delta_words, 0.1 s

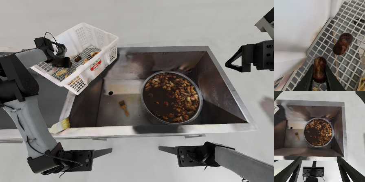R 338 234 223, 0 87 50, 100 -3 4, 90. L -486 555 506, -9 85 53, 100 9 3, 27. Camera 564, 1 88 47, 100 -1 0

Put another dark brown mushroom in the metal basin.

R right 0 L up 2 near 1 tipaway 0 close 2
